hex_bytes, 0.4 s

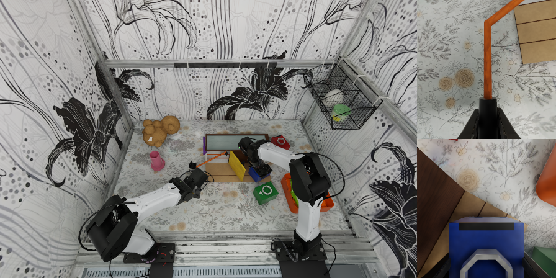R 270 848 509, 39 90 21, 47 0 -88, 68. L -85 832 399, -2 86 52, 99 9 -11, 17. Camera 908, 0 77 64, 100 0 0

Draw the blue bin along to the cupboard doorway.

7FC7FD8007FE80A7FF59E85780D8287D17FA82EFFF
